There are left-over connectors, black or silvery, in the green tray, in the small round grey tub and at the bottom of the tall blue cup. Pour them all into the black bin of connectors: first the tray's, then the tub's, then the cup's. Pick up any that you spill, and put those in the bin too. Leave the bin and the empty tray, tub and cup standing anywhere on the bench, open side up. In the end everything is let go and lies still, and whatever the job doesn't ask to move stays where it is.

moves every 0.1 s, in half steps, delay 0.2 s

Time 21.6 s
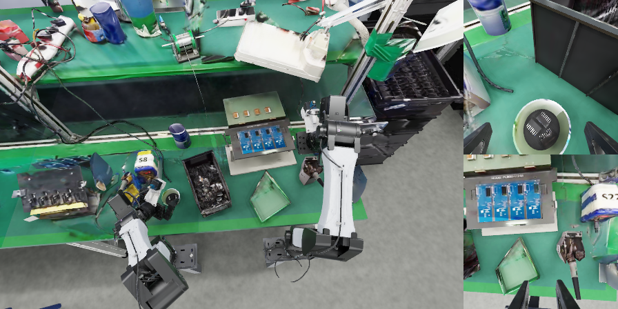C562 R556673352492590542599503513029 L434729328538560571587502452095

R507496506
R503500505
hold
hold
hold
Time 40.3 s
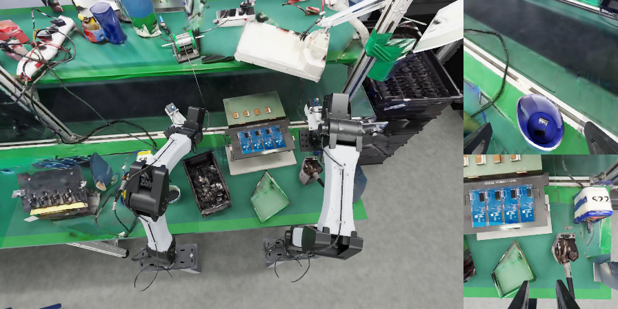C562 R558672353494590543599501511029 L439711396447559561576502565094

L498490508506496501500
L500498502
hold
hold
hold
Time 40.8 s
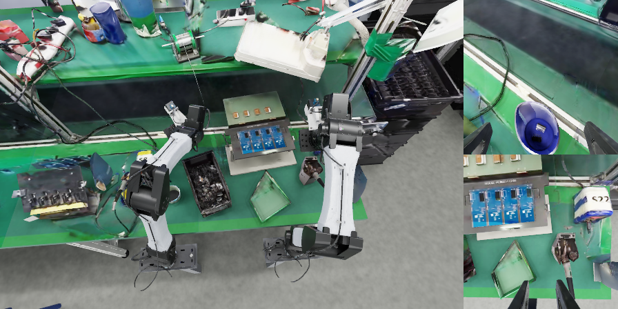C562 R558672353494590543599501511029 L438709397445556562575500567094

hold
L500508500
L501516502
L500534506500502498500
L498552508502502499500
L494570507
L494582509
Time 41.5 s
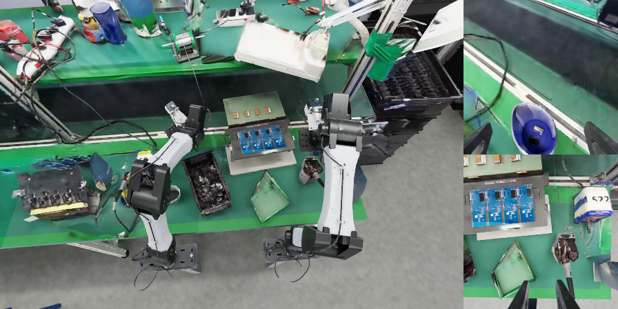C562 R558672353494590543599501511029 L439711399445555563575498567094

L494580509
L490574508
L487560501496502501500
L486550499494502500500
L488532497494502500500
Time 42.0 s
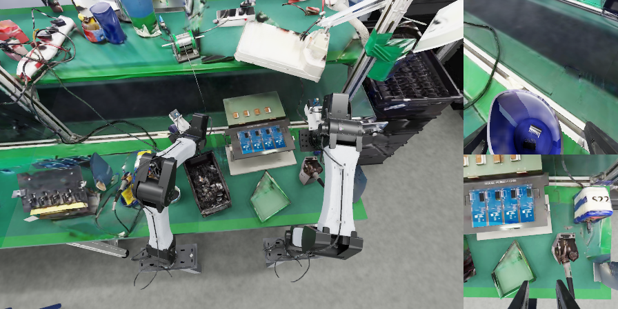C562 R558672353494590543599501511029 L439724400445555563574499567094

L491522494494504500500
L492518492494504500500
L492518490494504500500
L492520490492504500500
L492518490492504500500
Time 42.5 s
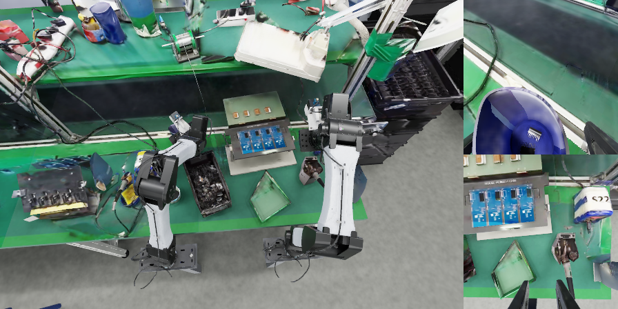C562 R558672353494590543599501511029 L438726401445554563574498567094

L494514492494502500500
L497508495
L500504498
hold
hold
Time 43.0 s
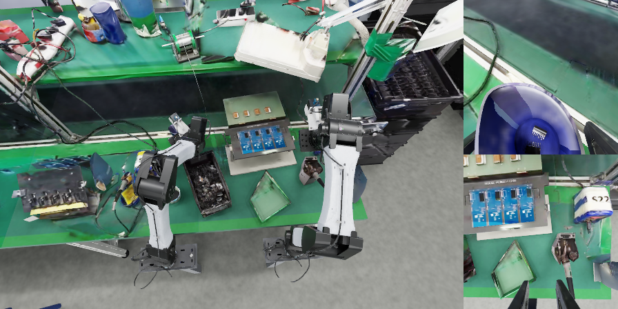C562 R558672353494590543599501511029 L437728400445556562575500566094

hold
L499502498500500500460
L499500498500500500460
L500500500500500500472
L500498500500500500484
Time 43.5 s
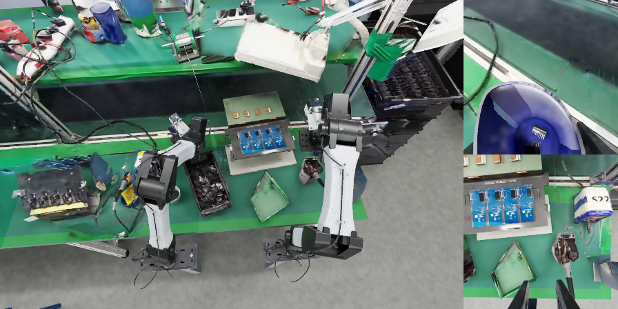C562 R558672353494590543599501511029 L437729400445556562575501566065

L500496500500500500484
L500496500500500500484
L500488500500502502490
L500478500498504501490
L505454495492518508490
L511434488484530513490
L518418476475544527490
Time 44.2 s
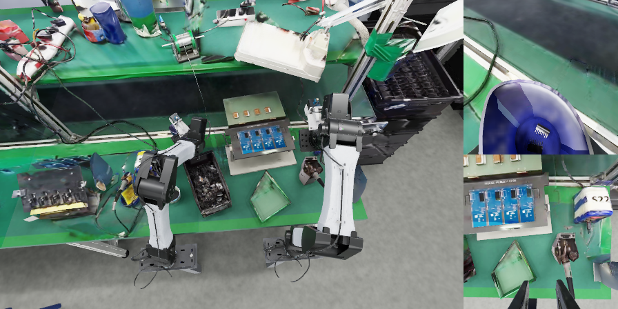C562 R558672353494590543599501511029 L437729400446557562576503564065

L525408467468554537490
L527420466469554542490
L527438466469550540490
L525458473478538530490
L523466481484528521490
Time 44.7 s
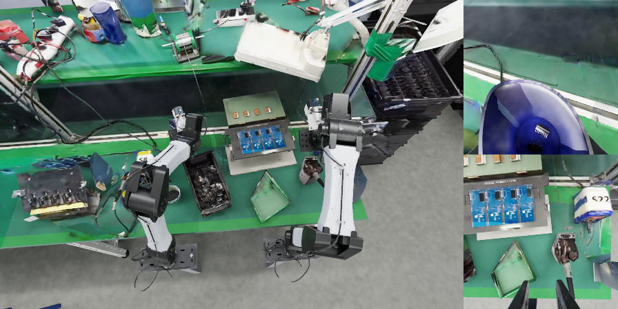C562 R558672353494590543599501511029 L439717395452559565588524542065

L517472490493516513490
L512474495500510506490
L511472499503506503490
L508470500506504500490
L510468502509502498490
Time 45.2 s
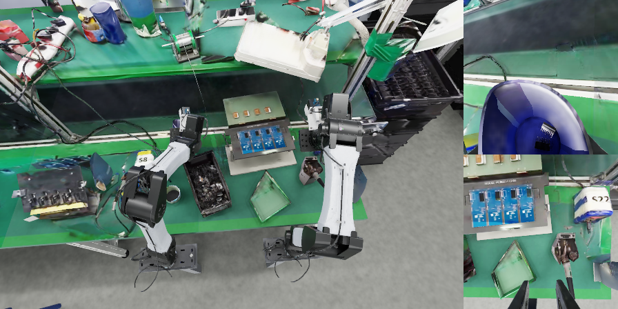C562 R558672353494590543599501511029 L441716391455561565589538526065

L510468502509502498490
L508472502509502498490
L505480503
L501492502
hold
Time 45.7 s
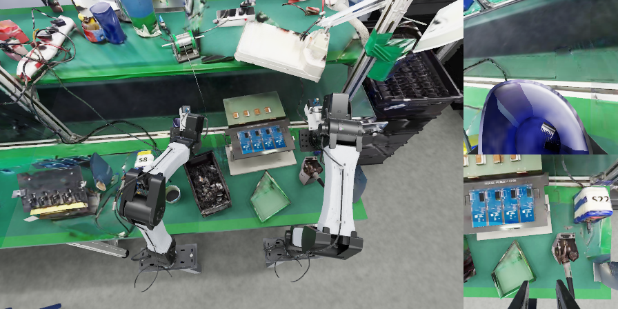C562 R558672353494590543599501511029 L442712391456560567589537525065

hold
hold
hold
hold
hold
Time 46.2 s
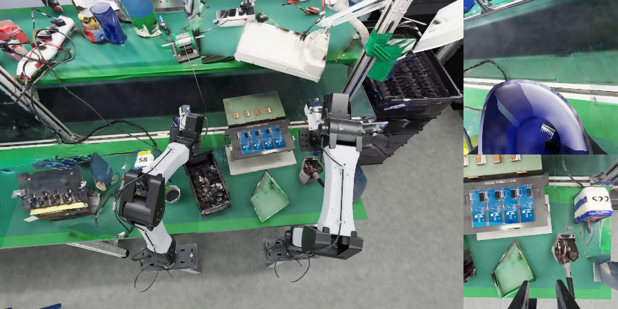C562 R558672353494590543599501511029 L442711392456559568589537526065

hold
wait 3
L501500496495504503490
L503498495492508508490
L508492484485518517490
L513488474477526525490
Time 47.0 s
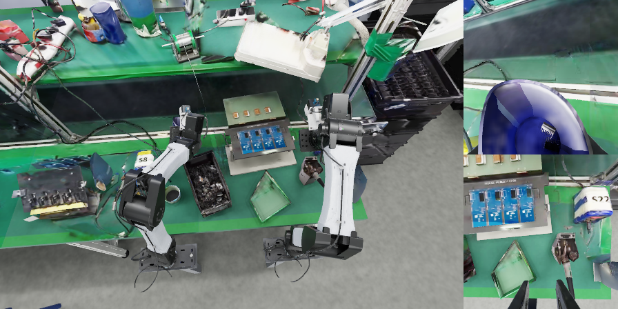C562 R558672353494590543599501511029 L443712392456559568589537525065

L516480461468540535490
L518474453462548544490
L520476443456558553490
L521482439450564558490
L520488435446568561490
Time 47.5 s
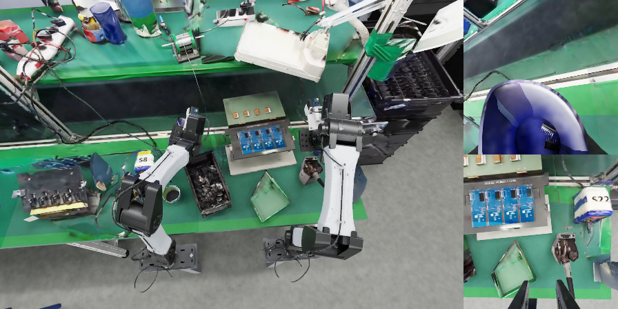C562 R558672353494590543599501511029 L446708387459560568584555502065

L519490433445570562490
L519492433447570561490
L517492432449570562490
L515498434450566558490
L512504437450564558490
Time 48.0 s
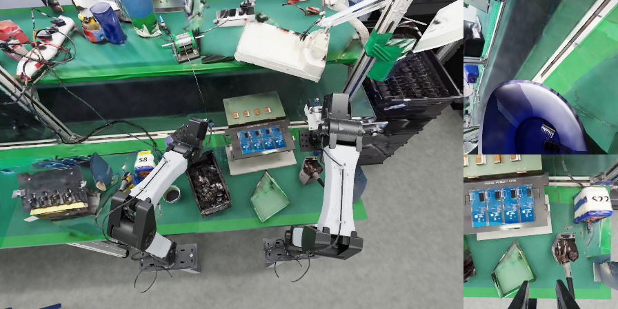C562 R558672353494590543599501511029 L451702375466565567546574451065

L511508439453562556490
L511510441453560554490
L508510444458558553490
L505510448458554551490
L502510453462550552490
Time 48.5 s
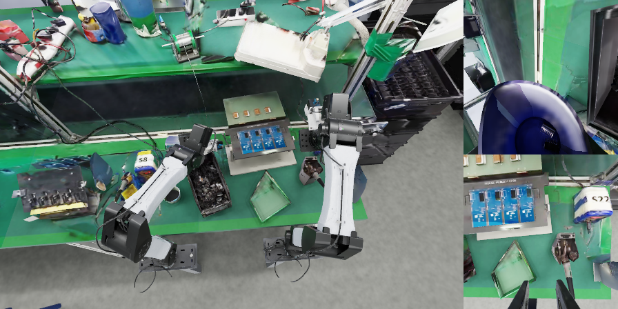C562 R558672353494590543599501511029 L454701365468571563497566425065

L499512456464546553490
L496510460467542556490
L493508463471538557490
L490508467475534560490
L485508471477530560490
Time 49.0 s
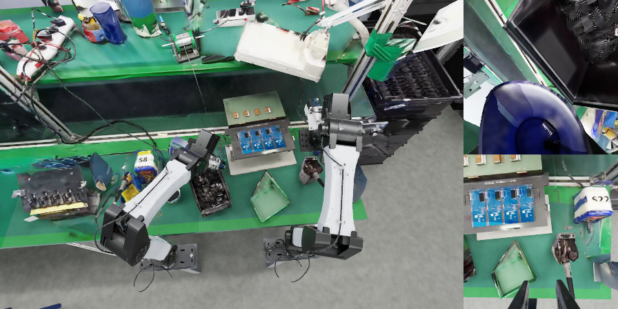C562 R558672353494590543599501511029 L457702359466572560457545422065

L484506475478526563490
L483504479480524563490
L485502484485520566490
L485500486489516567490
L489500487496512567490
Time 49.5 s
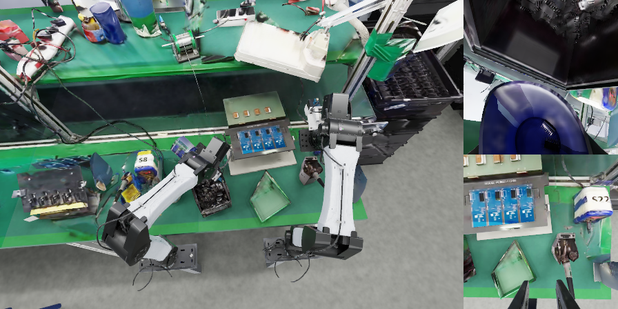C562 R558672353494590543599501511029 L458702356456564563431521430065

L492502490499510568490
L498498491508508568490
L503494495514506566490
L505484495526504562490
L506474493533504558490
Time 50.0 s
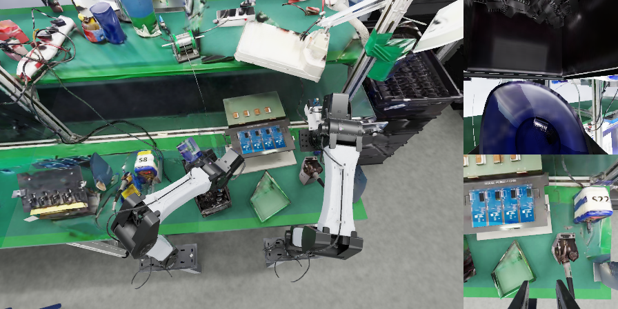C562 R558672353494590543599501511029 L461703354444545569421497438065

L502468490537502551490
L503462488536502544490
L501468490528500536490
L498476491520500528490
L495486495513498522490
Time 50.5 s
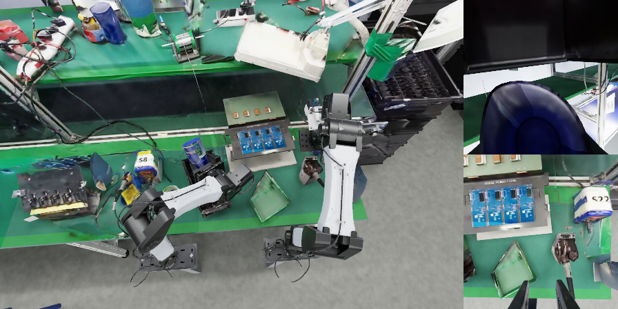C562 R558672353494590543599501511029 L464699352440517578420489441065

L493492496508498518490
L493494496504498516490
L495496497503498513490
L495498497501498513490
L495498497499498512490
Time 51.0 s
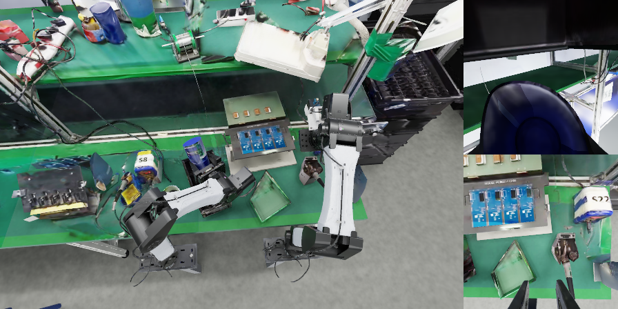C562 R558672353494590543599501511029 L464698352439510579421489440065

L496496499498498508490
L498494500
L501492502
L501494502
hold
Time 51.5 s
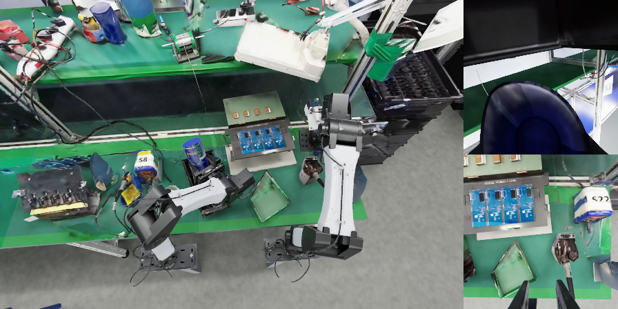C562 R558672353494590543599501511029 L463698351438507578422484439065

hold
hold
hold
hold
hold
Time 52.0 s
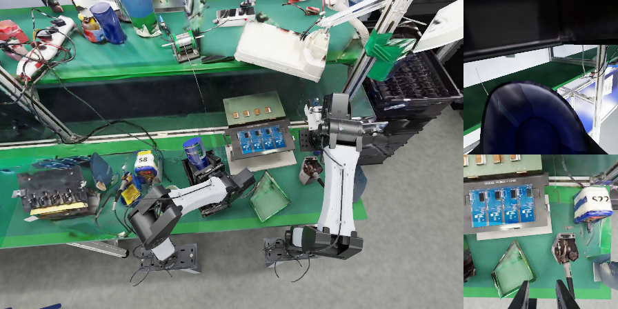C562 R558672353494590543599501511029 L464697352438507578422484439065

hold
L492496500500500492490
L483490502502498484490
L462478503505492462490
L441466506506488442490
L434470516514484421490
L440476524522482406490
L461494540532482399490
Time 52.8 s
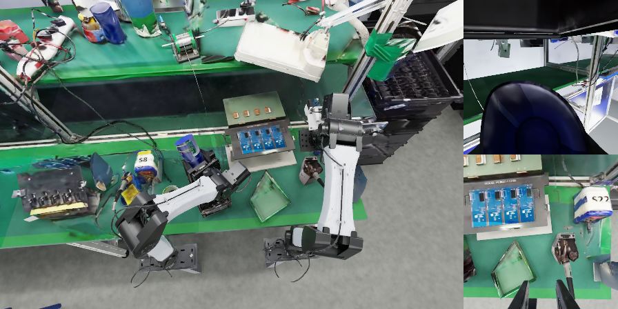C562 R558672353494590543599501511029 L458692352435515575424501435065

L479504552539480392490
L493510560548478392490
L500508564554476392490
L508508568558472393490
L511512573559470395490
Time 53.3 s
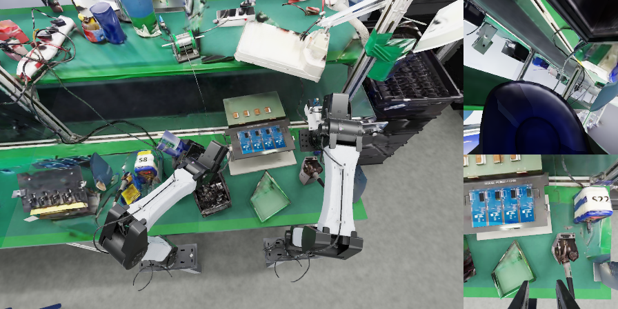C562 R558672353494590543599501511029 L447692359436537568451549428065

L516516576558468399490
L516518576560466402490
L518516577562464402490
L517512579564460403490
L517512579565458405490
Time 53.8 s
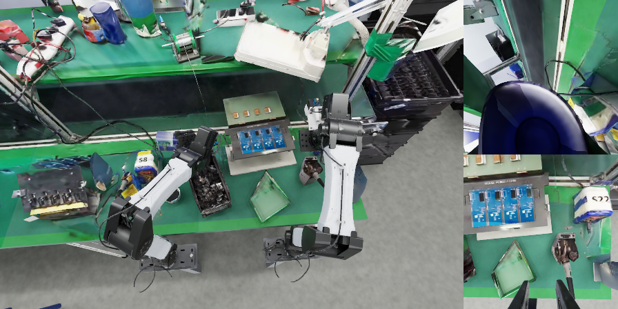C562 R558672353494590543599501511029 L445697371444549566509583446065

L517510579567456406490
L513514578567454407490
L511514577566454409490
L506514576568452412490
L500516572568450412490
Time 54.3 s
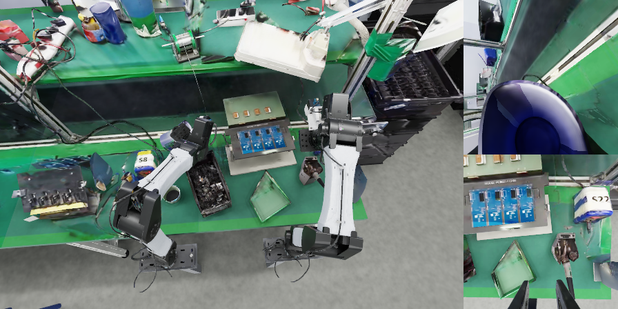C562 R558672353494590543599501511029 L445703381447554566555581479065

L495518571567448414490
L488520571567448414490
L485524568566448418490
L484528564566448420490
L487528561561454429490
